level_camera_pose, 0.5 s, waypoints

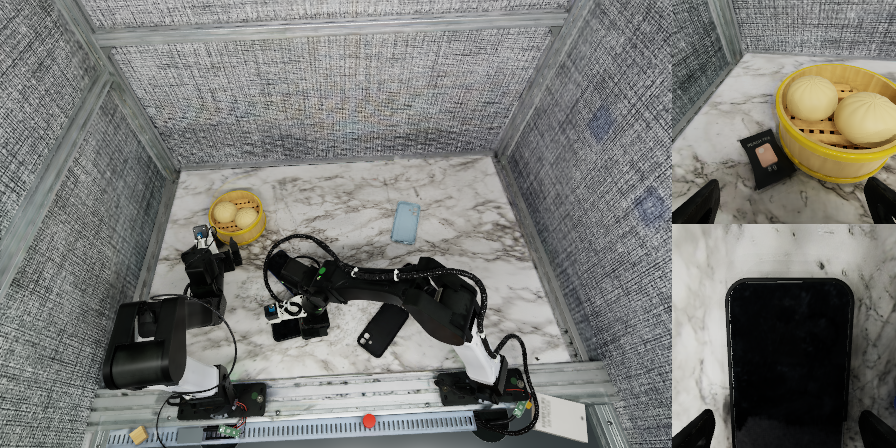R -105 897 296, -33 94 -8, -24 0 97, 94. L -356 822 478, -25 36 90, 97 4 26, 94. Camera 921, -2 83 55, 100 3 0
R474724324467594492476500597094 L411705370475536590597504526094

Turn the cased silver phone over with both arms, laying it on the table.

R474726324469595491476501597091
